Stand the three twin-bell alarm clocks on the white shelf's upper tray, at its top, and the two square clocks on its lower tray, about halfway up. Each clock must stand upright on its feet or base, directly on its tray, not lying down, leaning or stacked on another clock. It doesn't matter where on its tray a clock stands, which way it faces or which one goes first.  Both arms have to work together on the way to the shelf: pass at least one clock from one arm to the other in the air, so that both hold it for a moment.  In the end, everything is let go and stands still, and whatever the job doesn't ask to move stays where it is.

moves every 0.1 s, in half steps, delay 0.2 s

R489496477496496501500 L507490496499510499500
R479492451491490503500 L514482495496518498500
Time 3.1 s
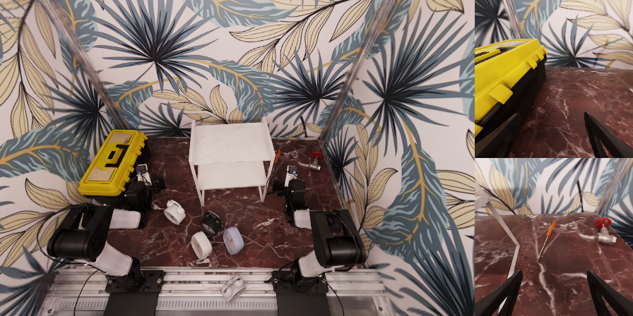C552 R558700375505539592600501494091 L400695377479524595598506520091

R470490427486488505500 L524470488496528496500
R463490417484484507500 L532460484496534496500
R462504418481484506500 L535468481493536496500
R459522415474484508500 L542478477490540495500
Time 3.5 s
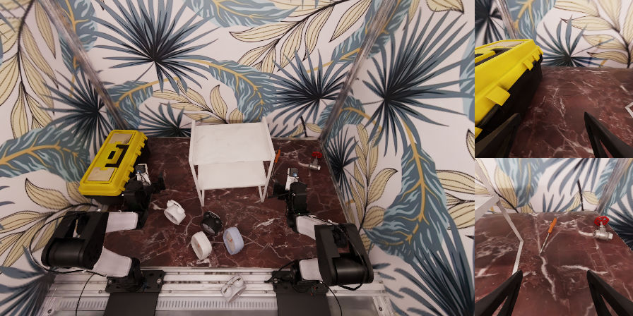C552 R556697369503540592600502496091 L402692376487526596599504513091

R455530411471484507500 L546482473489542497500
R452528413471484507500 L546480473490542498500
R451528412471484507500 L549478471492542497500
R449530413469486507500 L551476469494544497500
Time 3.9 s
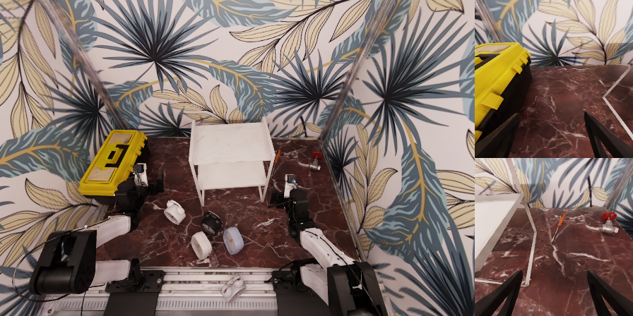C552 R549694355492545589600506506091 L407688371506530595600501494091

R449532413470486506500 L551472469494542497500
R449530413469488505494 L551468466496542496500
R455524416470490503494 L551466464497542497500
R455518419472492505500 L549468462497542497500
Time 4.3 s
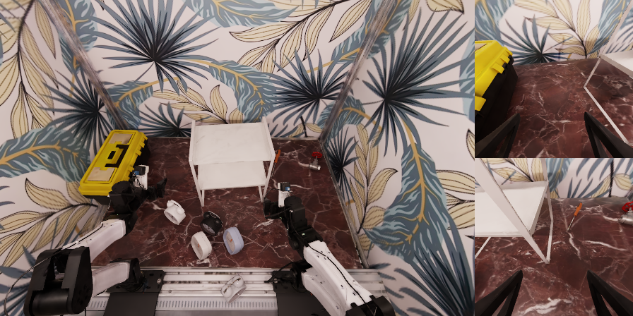C552 R538695343479552583598511517089 L413686366524535591597497476091

R478506447480498502500 L538474473499534499500
R478496450481500504500 L539474472499534496500
R474492448483498505500 L541472467499534496500
R456486435483492505500 L545464461500538494500
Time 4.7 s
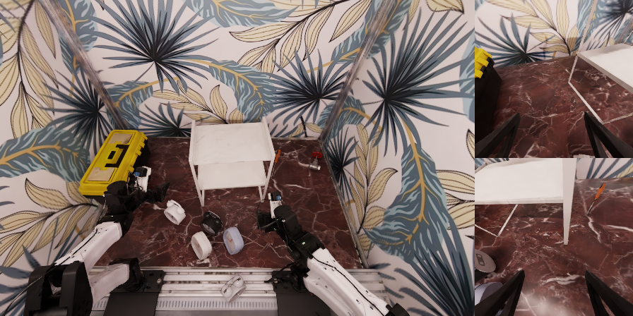C552 R531697333472561574596515524086 L418685361537537585592495462091

R473488454487496504500 L535464470503530497500
R478486455487500504500 L536466469503532497500
R476486451487500504500 L540470463500534497500
R460484436486492505500 L544466456502538496500
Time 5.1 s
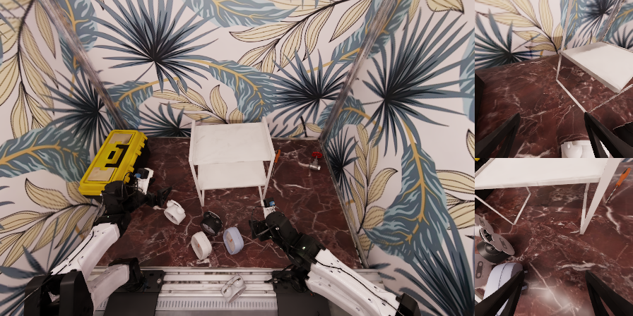C552 R523697324465566567593520530086 L424683356551538577585491449091

R476486457490498504500 L532466467503530497500
R480490461490502504500 L534466463503532494495
R475490455490502504500 L538466459500536494495
R461488441488494505500 L544464451502540493500
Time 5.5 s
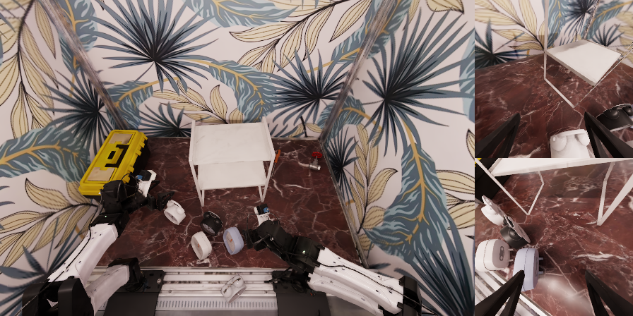C552 R516696314458569559590525536086 L429681351562538568577487437089

R465486448490498507500 L546462449503540494500
R474486461490504507500 L546468449503538494500
R477488467493504507500 L544468451502536493500
R477486467493502507500 L543468452502536493500
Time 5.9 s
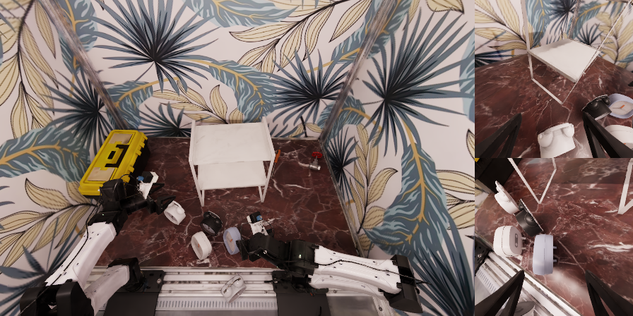C552 R509696305451572550586529542086 L433679346571538559568484428086

R487486480497504506500 L550462440502544490500
R496484496500508503500 L558456427500552489500
R503484509503510503500 L567456416498558486500
R504484510504508502500 L567458410496560484500
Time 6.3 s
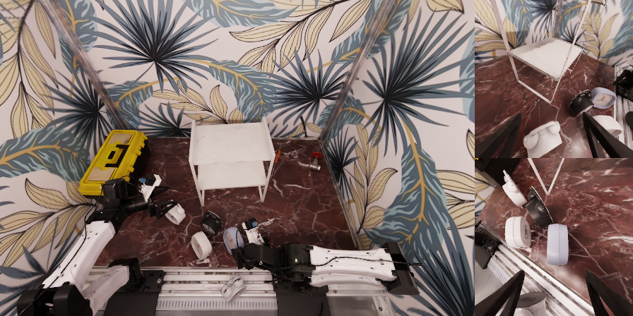C552 R505697298449573545584534542086 L439676339582537543552481417086

R504484507504504502500 L563462406492560483500
R504484507504504502500 L560462406492560483500
R503486506 L559458404494560481500
R501492504 L554458406492558480500
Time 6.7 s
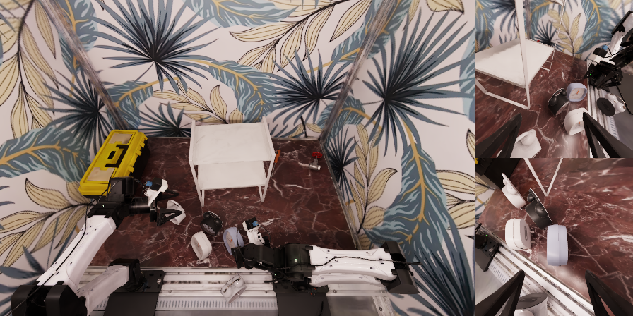C552 R505696299449573546585534541086 L448673329592535521530477407086

L537464428495542483500
L529464437495536483500
L526464440495532483500
L529462443495532483500
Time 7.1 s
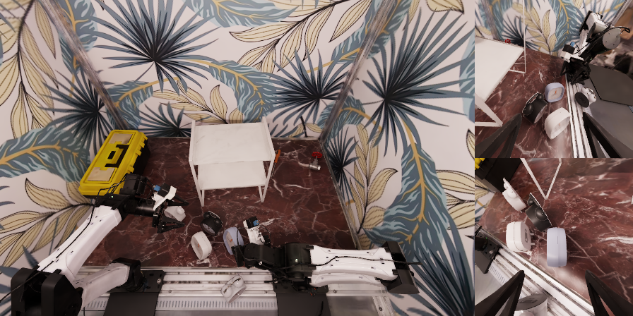C552 R505695300450572548586533540086 L456670317595530494502472404086

L521464453495526486500
L517464462495522486500
L514466468496518487500
L514468468496516487500
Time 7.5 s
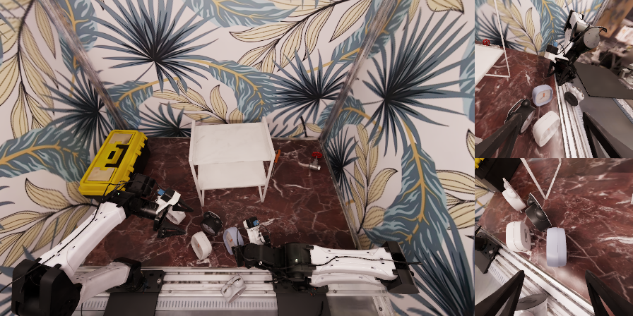C552 R505695300450572548586533540086 L460669311594528481490470405086

L512468469496516487500
L512468472493514487500
L511468473493514487500
L511468473493514487500
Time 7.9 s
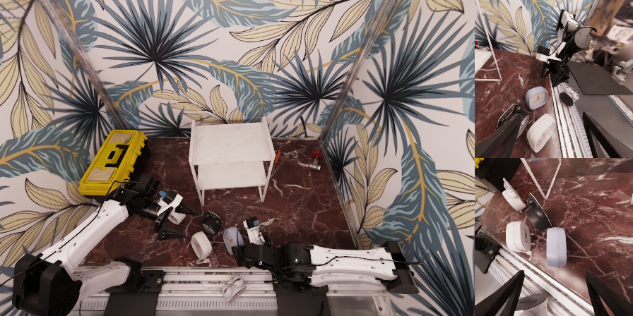C552 R505695300450572548586533540086 L462667308593526474482471406086

L508470479495510488500
L505472485496506490500
L502474490496504490500
L502474490496504490500
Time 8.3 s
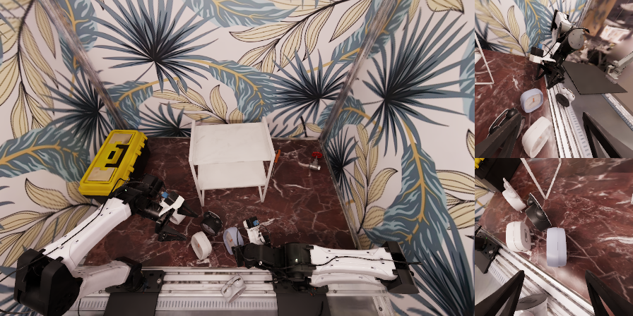C552 R505695300450572548586533540086 L463667305592525469477470408086

L502474490496504490500
L502474490496504490500
L502478493496502493500
L500486494496502496500
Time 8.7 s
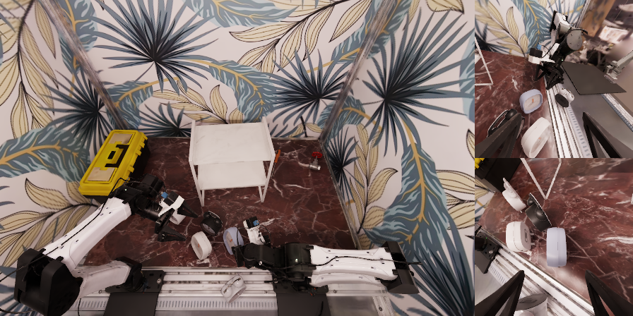C552 R505695300450572548586533540086 L463666305592523468476470408086

L502492496
hold
hold
hold
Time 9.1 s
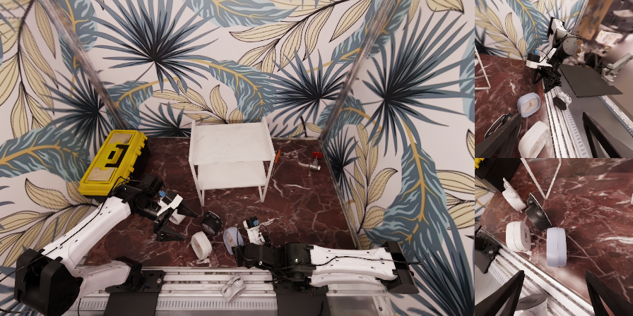C552 R505695300450572548586533540086 L463663304592520467474469409086

hold
R494516508
R485534516
R477552522500498497500
R476568525500496494500
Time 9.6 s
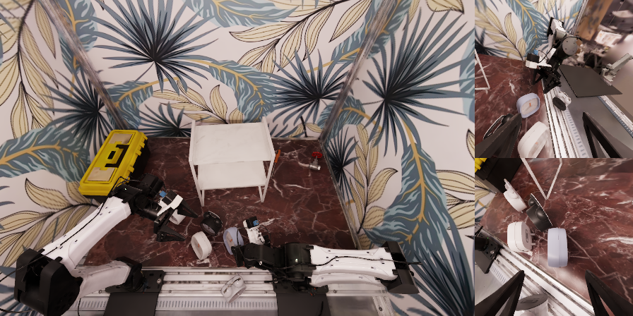C552 R504694300449571548585535540086 L463663304592520467474469409086

R478556515502494496500
R477540513501494501500
R477530511501494504500
R481532512
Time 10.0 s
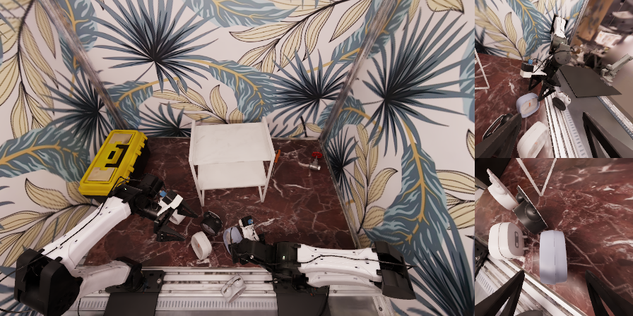C552 R501703304451573548586532539086 L463663304592520467474468409086

R490536510
R494532505
R496528504
R497530506
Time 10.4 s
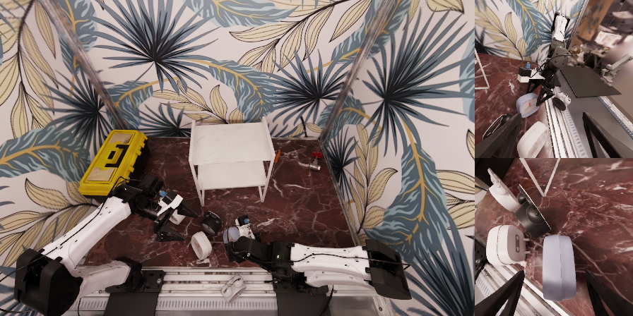C552 R498706305450572548585534539086 L463663304592520467474468409086

R500532506
R506530503500498494492
R507524502500498494492
R510520499500498494490
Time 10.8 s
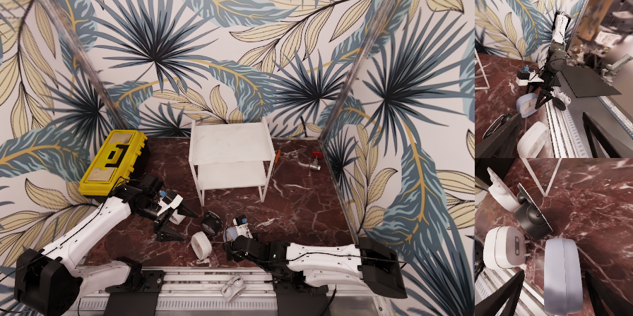C552 R496707306449572548585534540084 L463663304592520467474468409086

R513520499500498494493
R514520498500498494490
R514518498499498493493
R514514498500498494490
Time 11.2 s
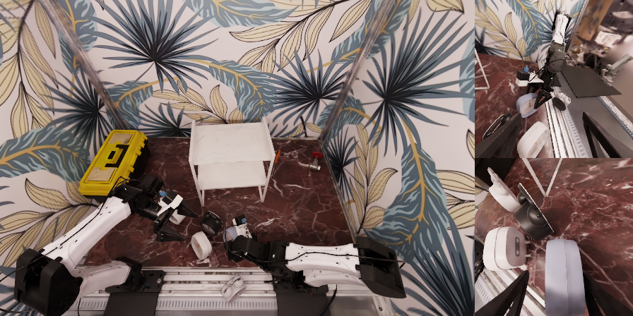C552 R496708306449571548585534540069 L463663304592520467474468409086

R511510498499498496493
R511510498499498496490
R511512498499498496493
R511512498499498496490
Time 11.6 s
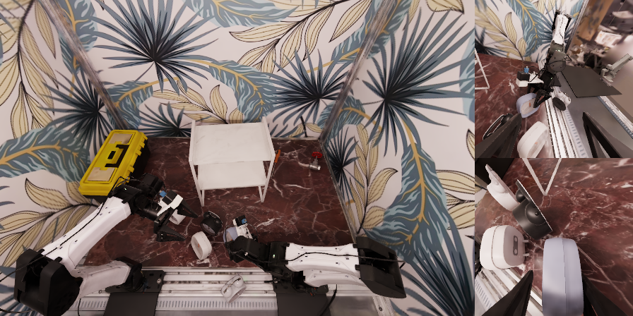C552 R496708306449571548585534540057 L463663304592520467474468409086

R511512498500498494493
R511510498499498496469
R509508497499500496472
R504504499500500497481
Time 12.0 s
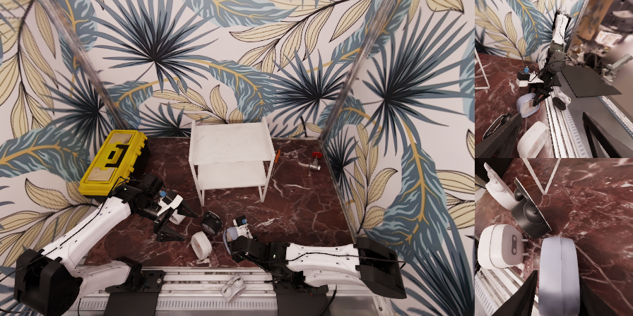C552 R497709306449572547585533541043 L463663304592520467474468409086

R504504499500500497481
R504504499500500497481
R503504500
R503504500
R503504500
R503504500
R503504500
R504504502
R504504502
R503504500
R503504500
R503504500
R503504500
R503504500
R503504500
R503486500
R501468499
R500438497501496501490
R497412494503492506490
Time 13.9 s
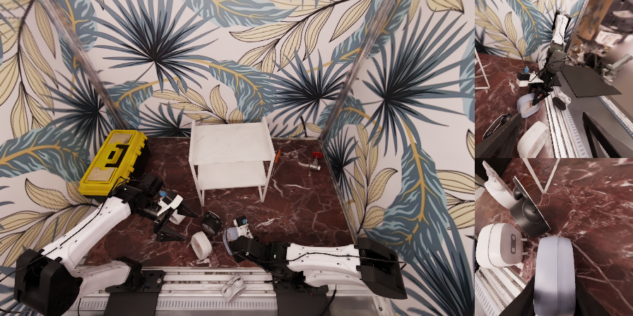C552 R497709306450573547585532541039 L463663304592520467474468409086

R486388488507482516490
R475372482509472524490
R471380475512462527490
R468388472513454529490
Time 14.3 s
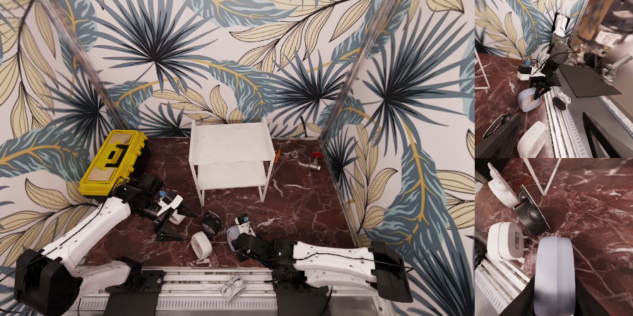C552 R500701305451574546585529544039 L463663304592520467474468409086

R460394472514450530490
R453392473516446535490
R443390474518444537490
R437386474520442542490
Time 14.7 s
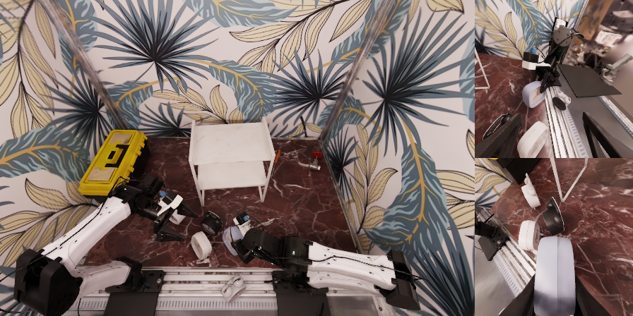C552 R499691302439570538573531561039 L463663304592520467474468409086

R432380474521442546490
R427374475524442549490
R427372475524444549490
R430374475525444550490
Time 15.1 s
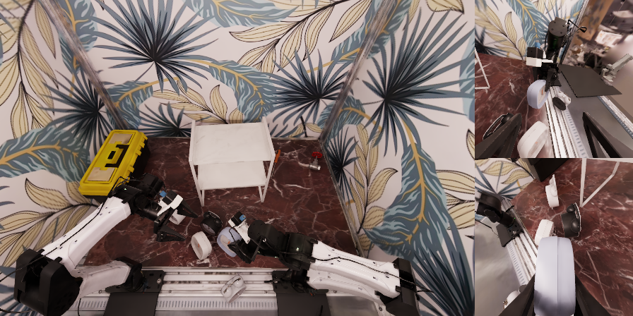C552 R495686299428565525555532577039 L463663304592520467474468409086

R444386481521458546490
R457400486516470540490
R466408487514480536490
R469410493513486534490
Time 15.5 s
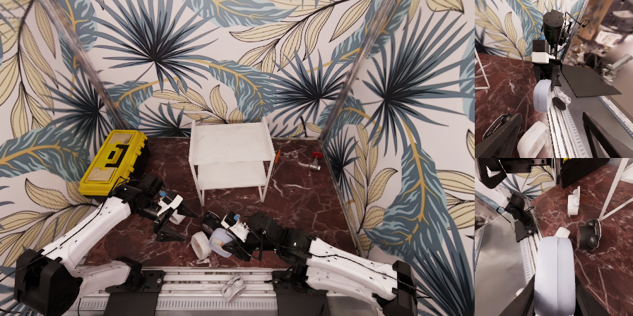C552 R490681297419558511535532588039 L463663304592520467474468409086

R470414498512490533490
R472414499510492531490
R476422501510494529490
R482442501508496523490
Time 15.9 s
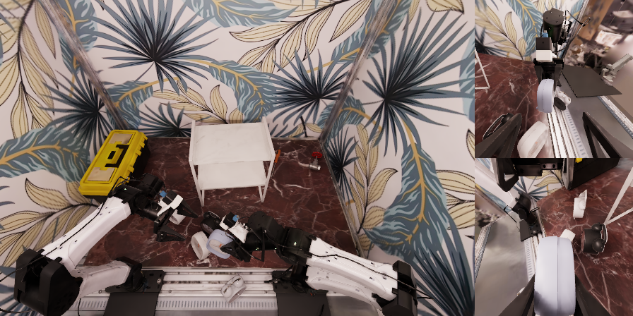C552 R488677296416554509530532590039 L463663304592520467474468409086

R490466501505498514490
R494486503501500507490
R499496501
hold
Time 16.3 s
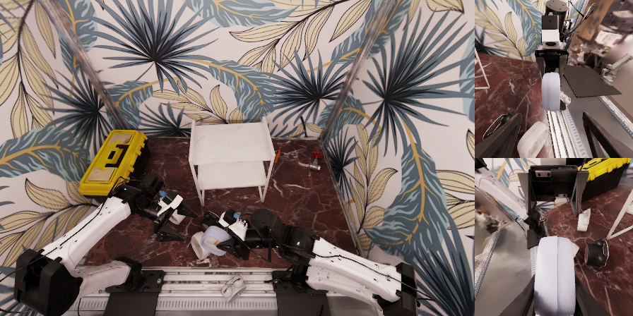C552 R486670296411545508525532591039 L463663304592520467474468409086

hold
hold
R501504501
R501504501
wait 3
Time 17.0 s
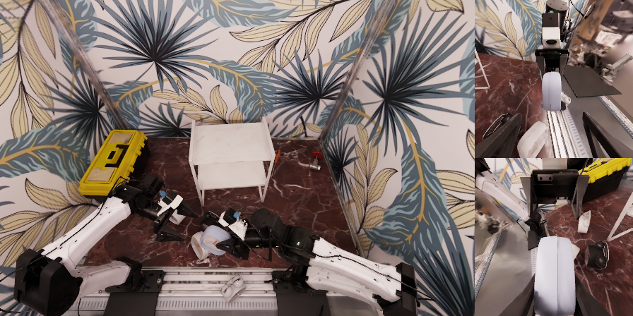C552 R485669296411544508524532591039 L463663304592520467474468409086

hold
R501504501 L507504499
L513506496
L521508494
L527510494
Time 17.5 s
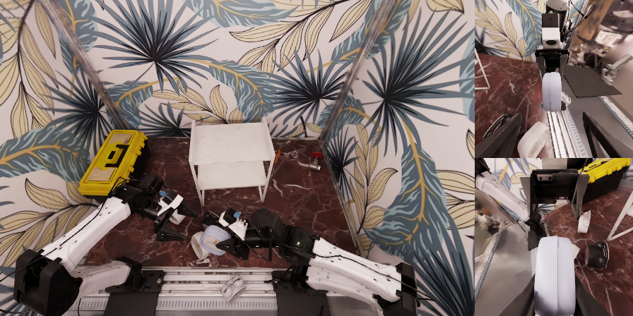C552 R485669296411544508525532591039 L464663304592520467474469409086

L533512500
L537512504
L544512506497494500500
L551510505500494500500
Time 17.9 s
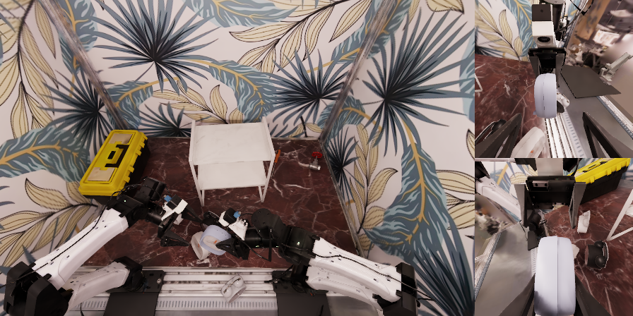C552 R485669296411544509525532591039 L467664300591520465472468409086

L551506505501492499500
L548500510504490496500
L539498513504490496500
L534498513506490497500
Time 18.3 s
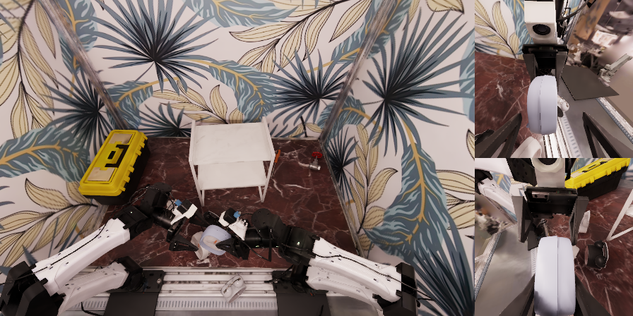C552 R485669296411544509525532591039 L475667297591520463471465411086

L526496514506492497500
L522504512506492497500
L521508511504492499500
L519510509503494500500
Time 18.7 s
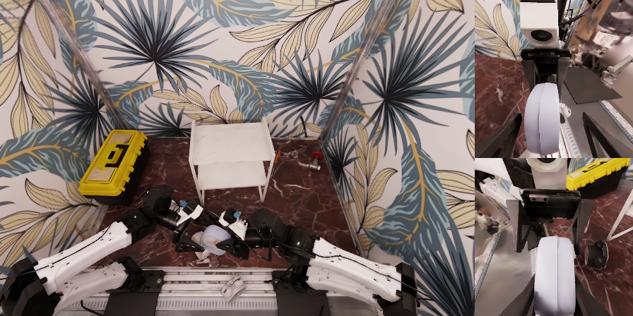C552 R485669296411544509525532591039 L479666297591519465472467410086

L515508510503494500492
L511508512503494497492
L508506512503494497489
L505506512504496499493
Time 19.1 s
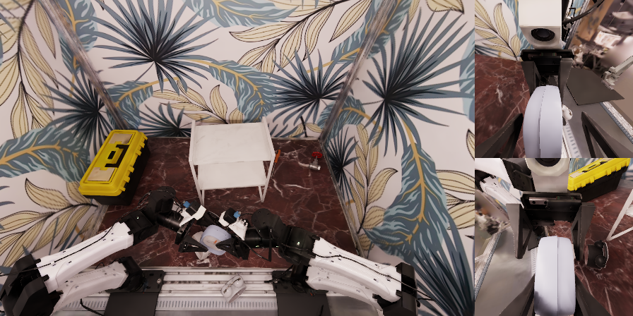C552 R485669296411544509525532591039 L480667297592520465473466410079

L502504511504496499490
L502504511504496499493
L501502510504496499490
L500502511506496497493
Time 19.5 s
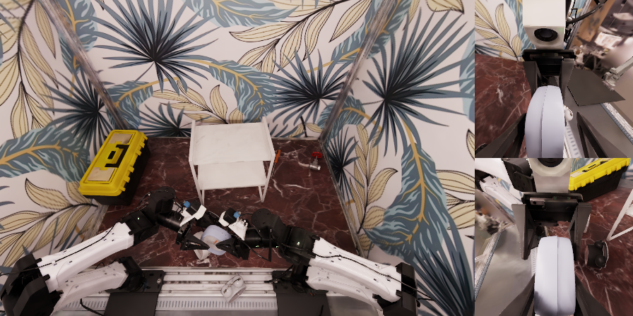C552 R485669296411544509525532591039 L481667297592520466474466410066

L500502511506496497490
L501502510506498497493
L500502508504498499490
L500502508504498499493
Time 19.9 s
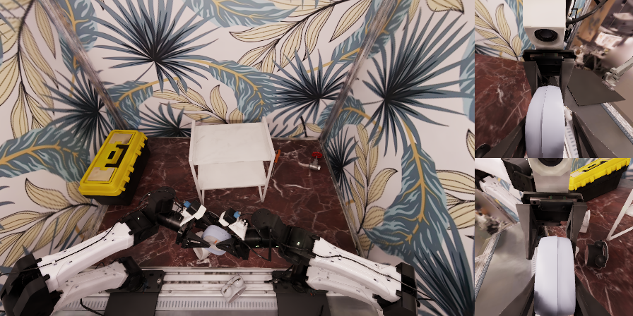C552 R485669296411544509525532591039 L481667297592519466474466410053

L498502507501498499469
L498502504501500499473
L500502500501500499481
L500500500500500500481
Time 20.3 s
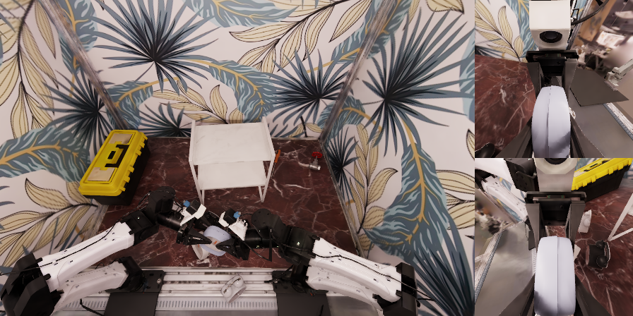C552 R485669295411544508524533591039 L481667298592520467475468409039

L500500500500500500481
hold
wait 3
R500500500501500499535
R500500500501500499535
